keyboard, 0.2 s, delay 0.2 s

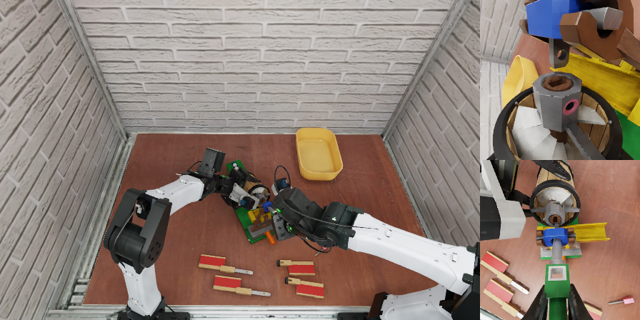R 114 708 366, -27 80 53, 93 7 36, 22. L 44 772 500, 82 55 17, -37 74 -56, 71. Camera 901, 0 77 63, 100 0 0

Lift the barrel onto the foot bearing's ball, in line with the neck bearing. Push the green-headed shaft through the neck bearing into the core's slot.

R> x22 L> x42
